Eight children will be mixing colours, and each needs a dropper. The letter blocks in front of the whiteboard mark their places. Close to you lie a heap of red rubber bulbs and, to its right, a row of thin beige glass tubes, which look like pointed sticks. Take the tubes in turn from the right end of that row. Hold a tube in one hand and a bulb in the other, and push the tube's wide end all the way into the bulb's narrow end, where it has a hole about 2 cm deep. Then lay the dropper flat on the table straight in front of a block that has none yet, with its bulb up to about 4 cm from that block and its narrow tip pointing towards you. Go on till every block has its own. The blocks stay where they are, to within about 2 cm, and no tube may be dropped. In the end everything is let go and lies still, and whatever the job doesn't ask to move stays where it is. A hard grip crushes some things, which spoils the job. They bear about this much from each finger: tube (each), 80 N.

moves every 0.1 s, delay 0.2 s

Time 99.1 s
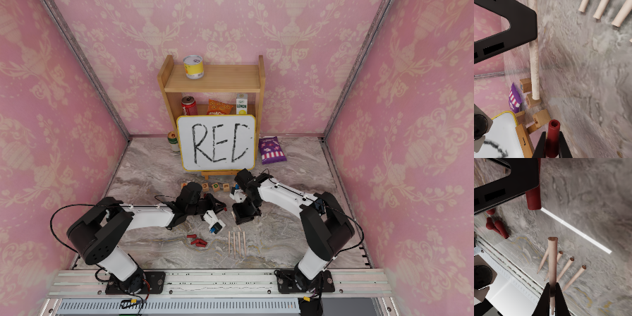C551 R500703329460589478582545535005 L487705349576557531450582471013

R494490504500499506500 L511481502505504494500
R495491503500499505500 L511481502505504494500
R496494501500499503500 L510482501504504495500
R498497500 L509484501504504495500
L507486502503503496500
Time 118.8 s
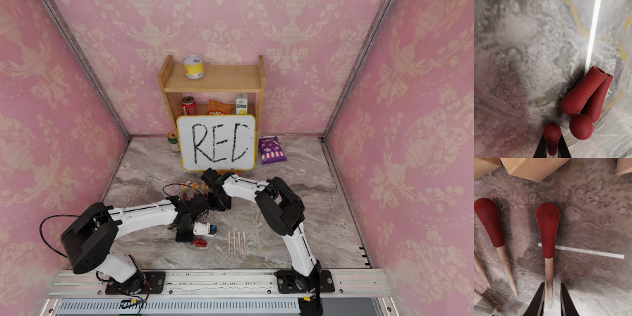C551 R477716349476597501597524499015 L451716322501600495505495400011

R520473482502499499500 L506470502495484489500
R521481478502499497504 L507472503495484490500
R520487475502498495500 L508472505495484489500
R519491474502498495500 L508473507495484489500
R520490473502498494500 L508473510495484489500
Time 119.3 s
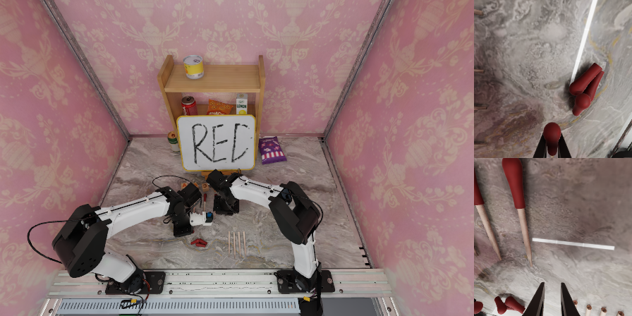C551 R487711340482598499598518500019 L451710323512599489522486403011

R520490474503499495500 L509473511495483488500
R519490476503499495500 L509474511496484489500
R521492475502499494500 L509476512495484489500
R521494475502499494500 L509478513494484489500
R521495476502500494500 L509479513495484489500
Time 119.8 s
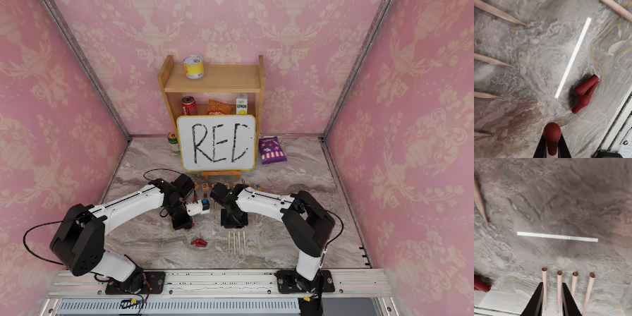C551 R497711326492600498600508504019 L452705327525596486539477411011

R520502476502500495500 L510481515494483489500
R517507479502500496500 L510482514494484489500
R514510482502501497500 L510482516494485489500
R507508489503501500500 L510481518494483488500
R500504496505502503500 L511480520494482488500
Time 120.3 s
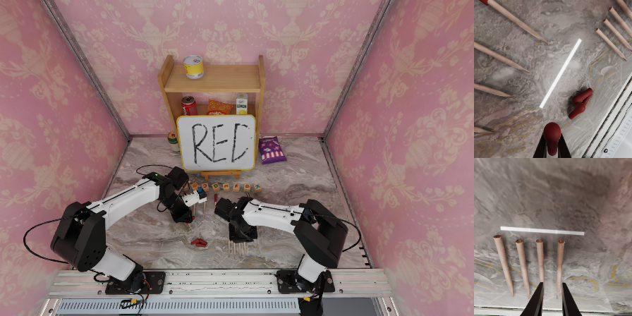C551 R508715313504600495600496507019 L453701333537592484553465422011

R495499502505501505500 L511481517496485489500
R491496505505501505500 L511481516497486490500
R489495507504501505500 L511482515497487490500
R490495507503501504500 L510483516497488491500
R491495506503501504500 L509483516498489491500
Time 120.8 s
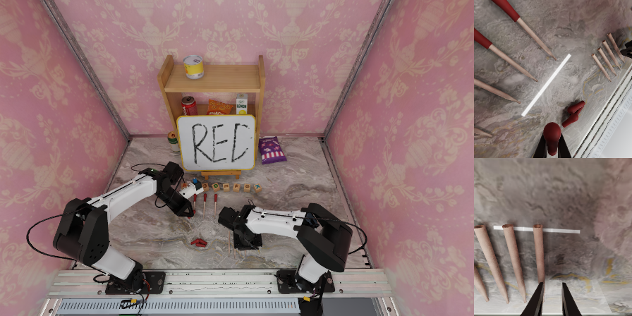C551 R510717311505600496600495506019 L455699337548586485562454436011

R492495506503501504500 L508484513499492493500
R492495506503501503500 L508484513500493494500
R494495505502500503500 L508484513501494494500
R495496504 L507484514501494494500
R495497503 L506485512501496495500
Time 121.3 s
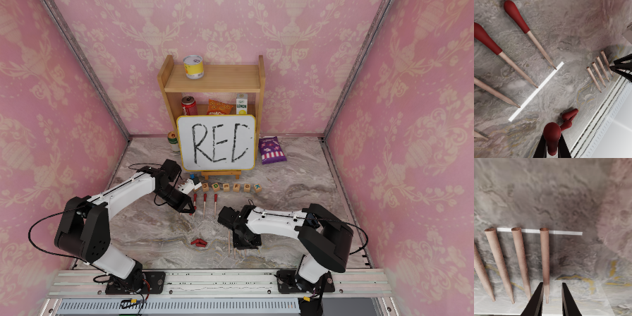C551 R509717311503600498600497505019 L456697340554583486565449444011

R496497502 L506486510502497496500
R497498502 L506487508502498497500
R499499501 L505488506502499497500
L505488506502499497500
L505488506502499497500
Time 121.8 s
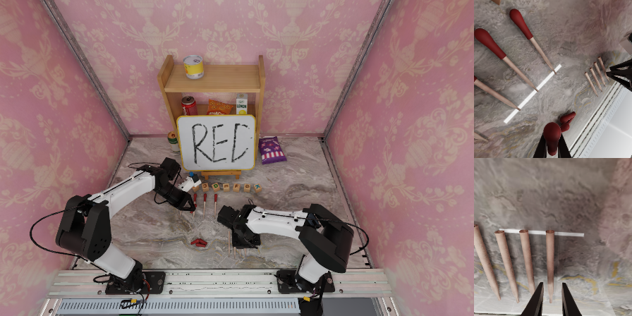C551 R508716312501600499600499505019 L456697342555582487566447447011

L504490505502499497500
L502493502
L501496500
L500497500
L500497500
